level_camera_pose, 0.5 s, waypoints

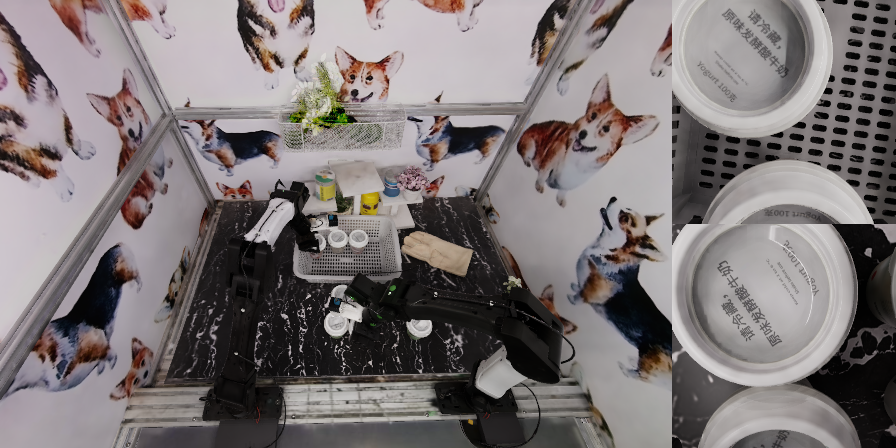R 62 804 289, -28 96 8, 28 0 96, 86. L -78 791 578, 38 93 5, 13 0 -99, 71. Camera 882, -1 77 64, 100 1 0
R515701322472596508528500596086 L481698395538593505513500401071

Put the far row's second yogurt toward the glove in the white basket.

R515703322473596508528500596071 L481698398538592506513501401067
